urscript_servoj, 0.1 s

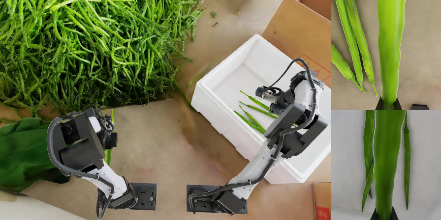R joints -35 142 116 -65 0 -94, 383 -441 171, -1 2 -100, 85 -53 -2, 9. L joints 29 112 43 -26 -2 24, 210 294 104, -9 -1 -100, 8 -100 0, 8. Camera 46 23 1030, 35 2 -94, 3 -100 -1
servoj([-0.6192, 2.4851, 2.0172, -1.1295, -0.0065, -1.6328]) # right
rq_move(229) # right
servoj([0.5052, 1.9635, 0.7588, -0.4582, -0.0297, 0.4224]) # left
rq_move(232) # left

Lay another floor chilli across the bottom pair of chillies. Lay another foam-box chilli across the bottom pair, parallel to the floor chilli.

servoj([-0.6142, 2.4648, 2.0071, -1.1402, -0.0024, -1.6250]) # right
rq_move(240) # right
servoj([0.4780, 1.9461, 0.7318, -0.4427, -0.0227, 0.3888]) # left
rq_move(242) # left
